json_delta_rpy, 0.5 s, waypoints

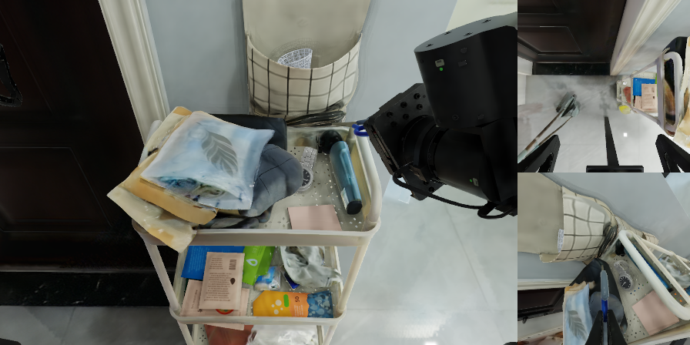R 255 -147 183, 82 20 -54, -36 -56 -75, 6. L 269 333 221, 46 -2 -89, 1 -100 2, 95. Camera -83 -7 470, 69 1 -73, 1 -100 0

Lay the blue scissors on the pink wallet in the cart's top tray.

{"right": {"position": {"x": -23.2, "y": 12.5, "z": -66.6}, "rotation": {"roll": 3.0, "pitch": -3.1, "yaw": 4.1}, "grip": 0.00}, "left": {"position": {"x": -0.1, "y": 0.0, "z": -0.1}}}
